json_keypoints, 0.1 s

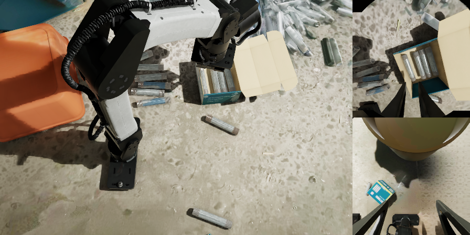R 277 -273 307, 44 0 -90, 1 -100 0, 94. L 227 457 104, 2 24 -97, 98 -19 -2, 24. Camera 145 1 750, -1 42 -91, 100 3 0
{"right": {"points": [224.9, -273.5, 415.2, 276.7, -216.2, 307.1, 278.2, -330.2, 307.5]}, "left": {"points": [224.5, 427.7, 220.2, 249.0, 452.5, 103.2, 205.7, 461.0, 104.3]}}

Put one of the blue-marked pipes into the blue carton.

{"right": {"points": [224.8, -273.4, 415.2, 276.6, -216.0, 307.2, 278.2, -330.0, 307.5]}, "left": {"points": [185.4, 409.5, 227.0, 216.4, 422.4, 109.8, 177.9, 442.8, 109.9]}}
